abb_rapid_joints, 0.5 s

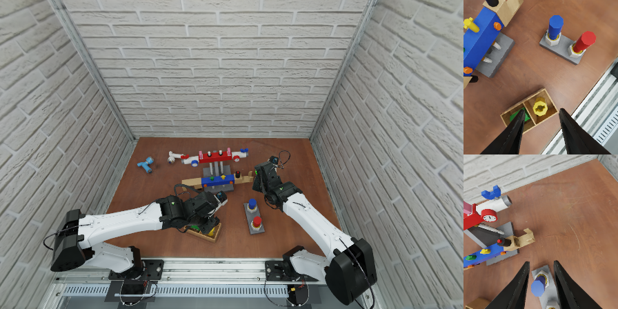R joints 28 67 52 -35 19 37, 308 -205 177, 69 1 -73, -20 -96 -20, 34. L joints -66 80 61 -43 -8 -14, 159 6 142, 33 -36 -87, -76 -65 -1, 49. Camera -140 -73 889, 64 1 -77, 1 -100 0
T_ROB_R: MoveAbsJ [28.2,66.6,51.8,-34.9,18.6,36.9], vmax, fine, tool0;
T_ROB_R: g_MoveTo 34.4;
T_ROB_L: MoveAbsJ [-65.8,80.4,61.1,-43.0,-8.3,-14.1], vmax, fine, tool0;
T_ROB_L: g_MoveTo 48.9;

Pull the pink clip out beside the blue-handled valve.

T_ROB_R: MoveAbsJ [40.9,87.6,49.0,26.8,33.8,10.4], vmax, fine, tool0;
T_ROB_R: g_MoveTo 34.0;
T_ROB_L: MoveAbsJ [-67.3,70.8,54.8,-45.9,-9.2,-16.0], vmax, fine, tool0;
T_ROB_L: g_MoveTo 50.2;
